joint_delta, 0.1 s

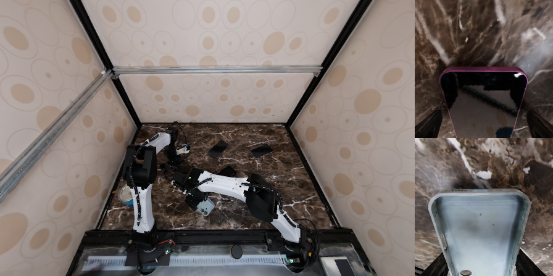R joints 67 133 110 -69 1 19, 171 96 31, -1 -5 -100, 75 -66 2, 74. L joints -7 125 93 -59 0 48, 403 257 17, -2 0 -100, -82 -57 1, 95. Camera -60 61 798, 64 -1 -77, -1 -100 1

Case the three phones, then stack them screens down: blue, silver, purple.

R499485469534496350489
